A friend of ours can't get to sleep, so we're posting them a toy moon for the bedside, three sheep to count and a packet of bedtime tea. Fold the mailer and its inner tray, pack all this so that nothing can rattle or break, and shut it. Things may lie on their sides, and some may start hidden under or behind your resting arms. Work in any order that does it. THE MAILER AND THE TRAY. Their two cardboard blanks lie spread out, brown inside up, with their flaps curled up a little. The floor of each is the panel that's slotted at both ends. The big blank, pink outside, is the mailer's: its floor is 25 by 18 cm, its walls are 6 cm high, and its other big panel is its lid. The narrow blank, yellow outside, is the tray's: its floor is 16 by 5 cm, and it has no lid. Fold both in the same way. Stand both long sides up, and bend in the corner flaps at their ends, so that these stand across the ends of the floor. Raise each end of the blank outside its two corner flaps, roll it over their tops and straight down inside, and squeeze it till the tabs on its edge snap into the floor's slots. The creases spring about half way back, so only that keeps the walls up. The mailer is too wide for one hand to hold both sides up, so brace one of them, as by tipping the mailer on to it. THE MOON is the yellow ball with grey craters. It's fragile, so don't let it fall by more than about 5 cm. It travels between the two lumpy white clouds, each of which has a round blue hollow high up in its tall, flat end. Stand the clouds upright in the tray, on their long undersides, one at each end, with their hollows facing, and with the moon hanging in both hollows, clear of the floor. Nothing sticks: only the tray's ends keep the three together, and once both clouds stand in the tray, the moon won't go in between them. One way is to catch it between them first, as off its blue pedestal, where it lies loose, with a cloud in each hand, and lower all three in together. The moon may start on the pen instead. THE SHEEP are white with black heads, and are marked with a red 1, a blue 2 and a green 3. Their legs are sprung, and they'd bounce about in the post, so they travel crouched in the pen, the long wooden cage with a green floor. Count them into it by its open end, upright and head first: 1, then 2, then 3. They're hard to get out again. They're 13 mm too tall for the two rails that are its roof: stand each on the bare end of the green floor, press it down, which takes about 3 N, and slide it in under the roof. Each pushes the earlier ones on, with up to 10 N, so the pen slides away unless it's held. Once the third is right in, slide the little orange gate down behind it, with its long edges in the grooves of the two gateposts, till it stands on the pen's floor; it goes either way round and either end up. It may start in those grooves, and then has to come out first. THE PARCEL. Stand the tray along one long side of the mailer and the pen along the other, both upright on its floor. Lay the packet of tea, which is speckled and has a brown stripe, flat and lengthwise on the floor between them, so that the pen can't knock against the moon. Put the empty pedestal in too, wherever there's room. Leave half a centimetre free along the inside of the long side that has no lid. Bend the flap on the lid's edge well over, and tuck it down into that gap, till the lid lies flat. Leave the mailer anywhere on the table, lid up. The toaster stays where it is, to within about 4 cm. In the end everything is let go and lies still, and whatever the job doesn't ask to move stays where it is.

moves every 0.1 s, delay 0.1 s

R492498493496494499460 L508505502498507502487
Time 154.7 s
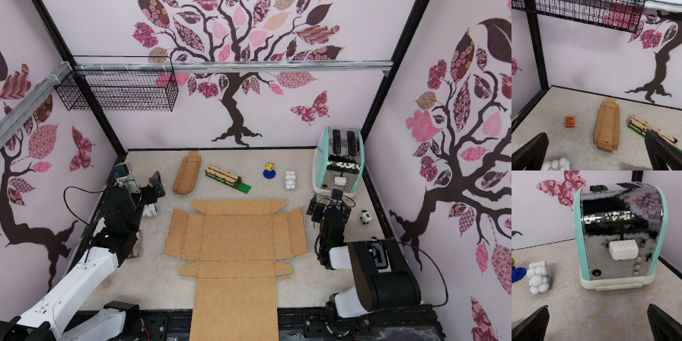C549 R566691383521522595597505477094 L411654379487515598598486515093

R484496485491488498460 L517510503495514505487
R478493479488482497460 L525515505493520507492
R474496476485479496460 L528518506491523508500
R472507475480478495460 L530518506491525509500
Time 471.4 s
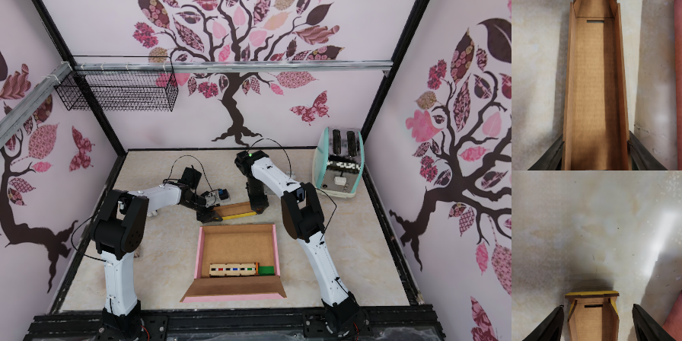C549 R503714388507600498519497402066 L466717382561579511519499402053

R497499504503500502500 L500498501
R497498504503500502500
R497499504503500502500
R498501502 L500498501
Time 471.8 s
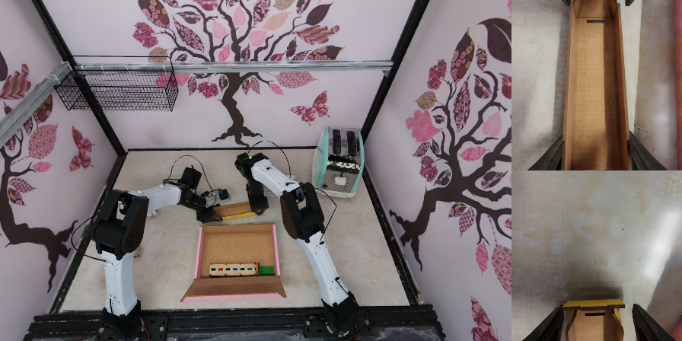C549 R502716389507600499519498402066 L466717382561579511519499402053

R499499502
R498495502
R498493503
R498492502
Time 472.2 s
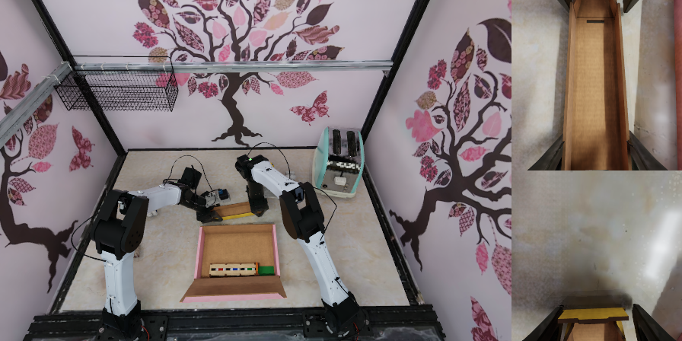C549 R502718389507600500519498402066 L466717382561579511519499402053

R499492501
R499492501
R499492501
R499492501
R499491501
R499491501
R499491501
R499491501
R499491501
R499491501
R499492501
R499492501
R499492501
R499492501
R499492501
R499492501
R499492502
R499492502
R499493502
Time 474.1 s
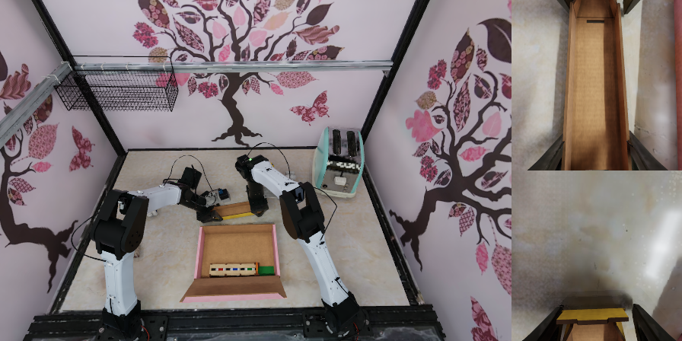C549 R502717389506600500519499402066 L466717383561579511519499402053

R499494501
R499495501
R499495501
R498491502502501501500
R498487503502501502500
R498488503
R498490503
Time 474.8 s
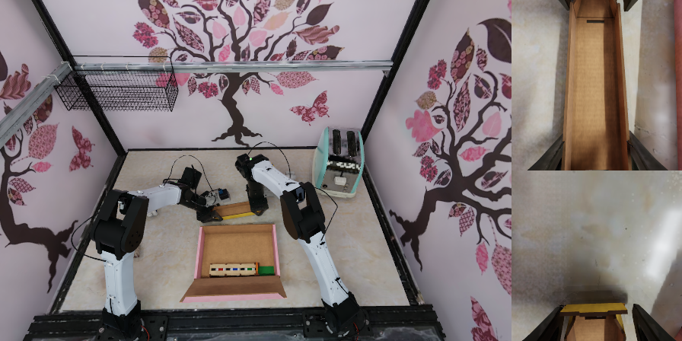C549 R502716389505600501518500402066 L466717383561578511519499402053

R499495502
R500498501500500500500
R501500500
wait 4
R500500501500500499460
R500500501500500499460
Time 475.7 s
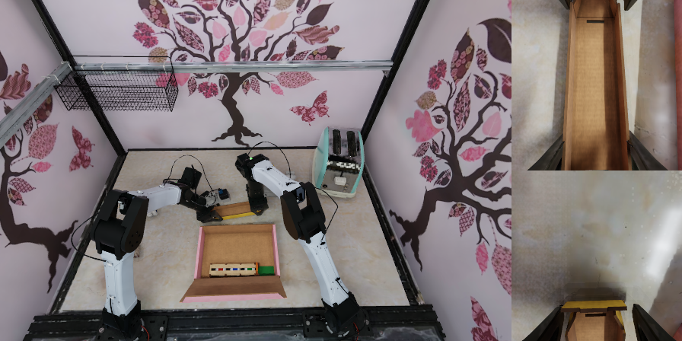C549 R502716389505600501518500402054 L466717383561578511519499402053

R500500501500500499460
R500500501500500500466
R498500503501499501478
R498500504501499501494
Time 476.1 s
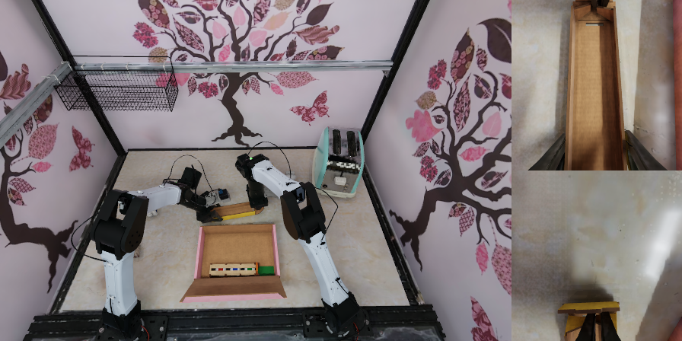C549 R503716388506600500518498402000 L466717382561579511519499402052

R498500503
R498500503
R498500503
R498500503
R498500503
R498500503
R498500503
R498489503
R499478502
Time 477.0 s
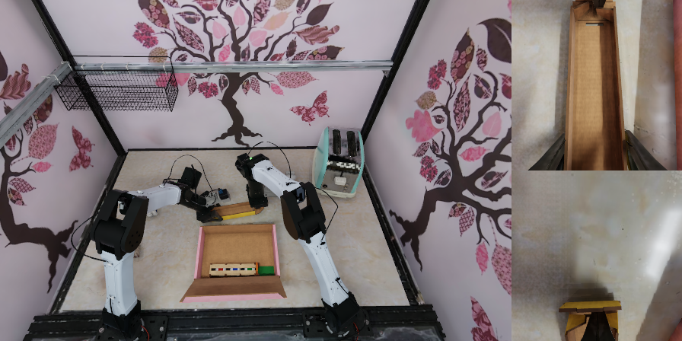C549 R502715389505600501518500402000 L466717383561578511519499402052

R501476500501498500500
R505482494499497499500
R508489492501490500500
R507489495505484503500
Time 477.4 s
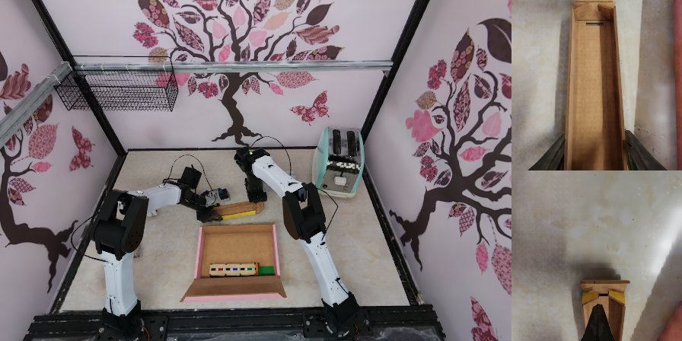C549 R501709391503600504521503402000 L466717383561578512519499402052

R507488498508480506500
R504489505511477508500
R505493510513476508500
R507497511513476508500
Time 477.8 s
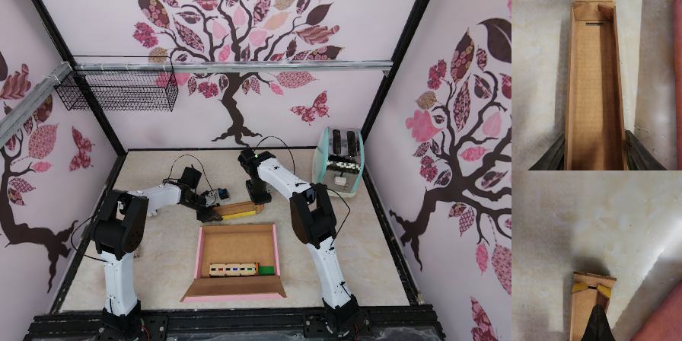C549 R503706388494599512543513411000 L466717383561578512519499402052

R506499511513476508500
R504497511513475509500
R502496510514475509500
R502495510514475509500
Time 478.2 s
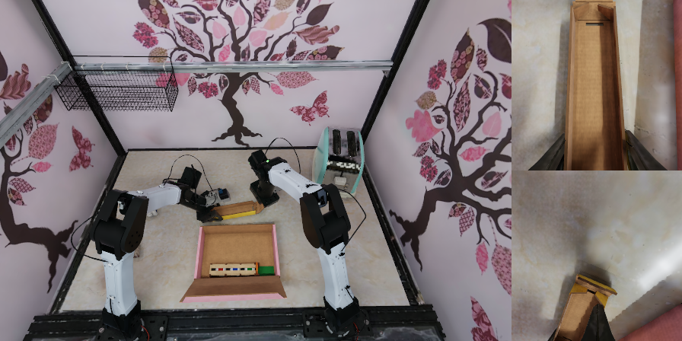C549 R506707389483597518560524424000 L466717383561578512519499402052

R501495509514474509500
R501495510514474509500
R502496509514474509500
R502496508514474510500
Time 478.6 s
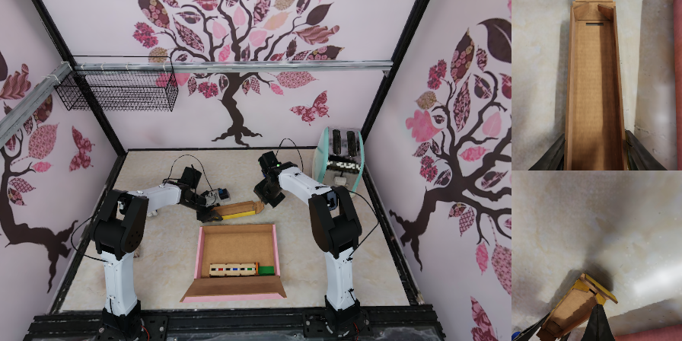C549 R508707390473594522572535440000 L466717383561578512519499402052

R501495507515474510500
R501494506515474510500
R501494506515474510500
R502494506515473510500
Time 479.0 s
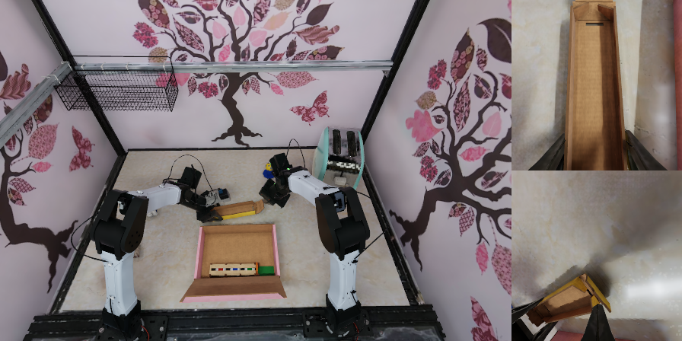C549 R510707391459589523580546462000 L466717383561578512519499402052

R502496505515473510500
R502497503515473510500
R500499501515473510500
R500502500514473510500
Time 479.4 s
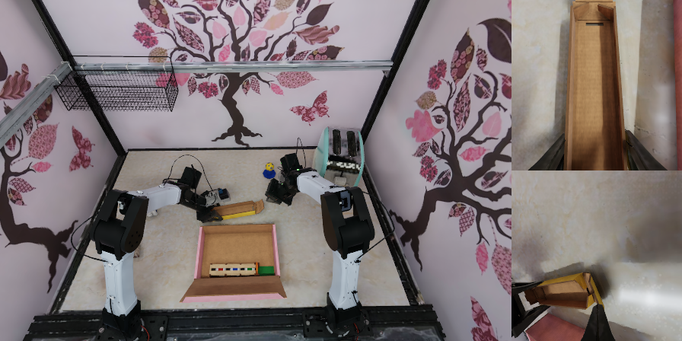C549 R512706392445581521581557490000 L466717383561578512519499402052

R499506500512475510500
R499511499510477511500
R497518498506484513500
R496520498502489514500
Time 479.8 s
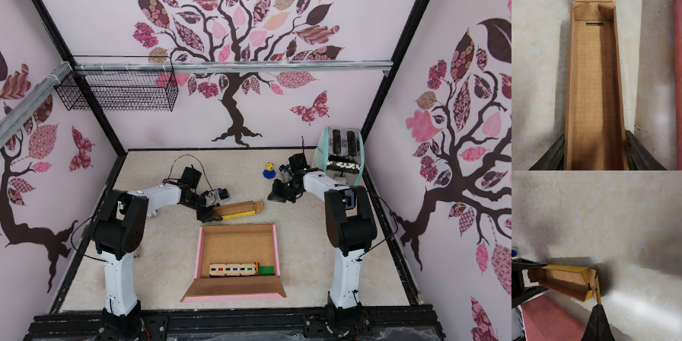C549 R513706393436575518577564509000 L466717383561578512519499402052

R496517498501494512500
R496516498500496510500
R497516498499497509500
R498517499499497509500
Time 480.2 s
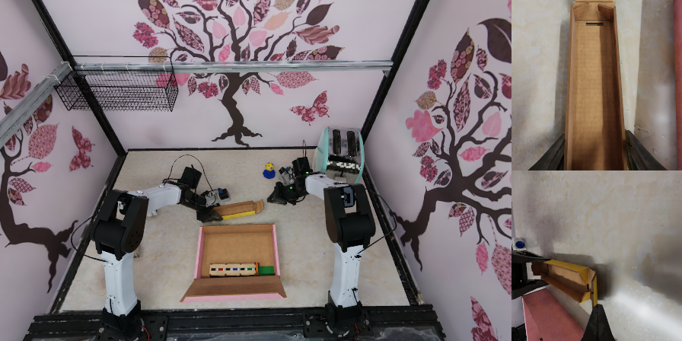C549 R512709393428568516570570513000 L466717383561578512519499402052

R499520498498498509500
R500520497498498509500
R499517497498499507500
R499513498498499506500
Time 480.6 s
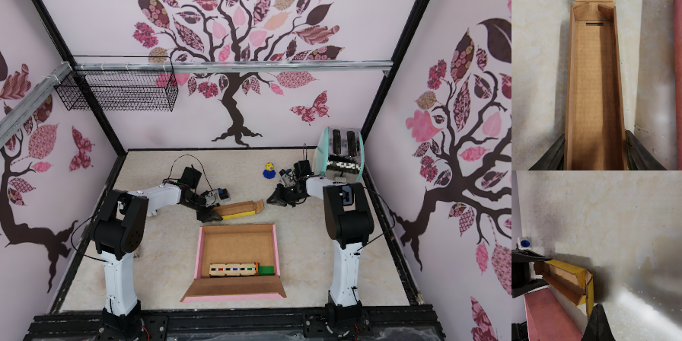C549 R512712393425564515566574513000 L466717383561578512519499402052

R499511497499499504500
R500511497498499504500
R500512496498499503500
R501512496497499503500
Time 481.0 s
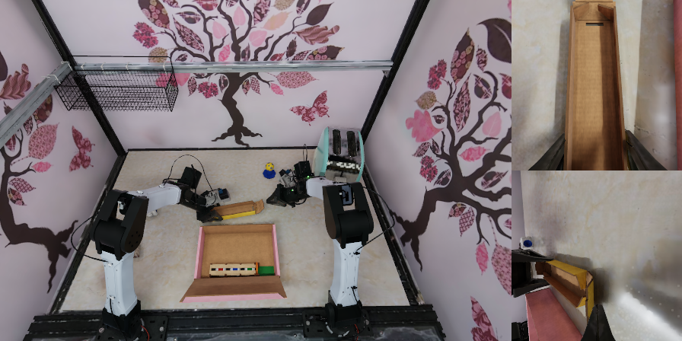C549 R512711393424563515565574514000 L466717383561578512519499402052

R501512496497499503500
R501512496497499503500
R501512496497499503500
R501511496497499503500
R501511496498499503500
R501511496498500502500
R501512496498500502500
R501512496497499502500
R501511497497500502500
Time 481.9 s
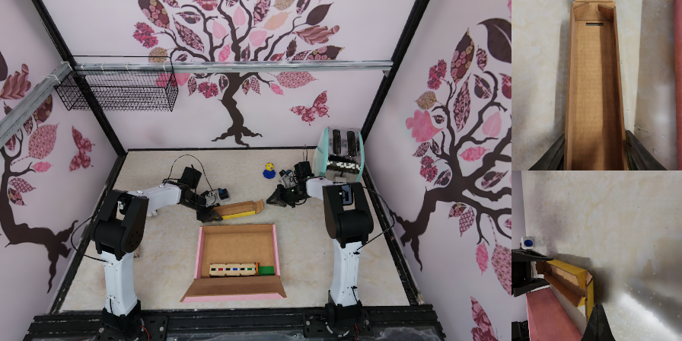C549 R512712393424563515565575514000 L466717383561578512519499402052

R501510497498500502500
R501510497498500502500
R501511497498500502500
R501511497497500502500
R501511497497499502500
R501511497497499502500
R501511497497500502500
R501510497498500502500
R501510497498500502500
R501510497498500502500
R501510497498500502500
R501514496497499503500
R501517495496499504500
R501517495495499504500
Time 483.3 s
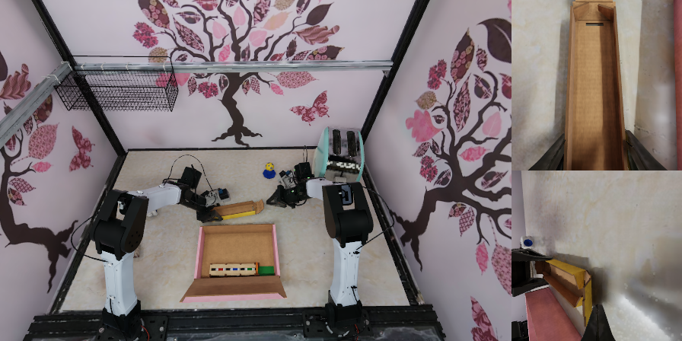C549 R512715392423562514564576512000 L466717383561578512519499402052

R500512495497499503500
R499506497499499503500
R499503498
R499498500501499501500
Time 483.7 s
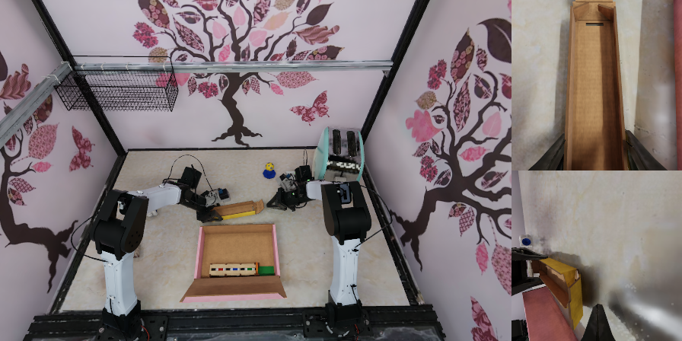C549 R512716392422561513563577512000 L466717383561578512519499402052

R499493501501500499500
R499493501
R500493501
R500493502
R500493502
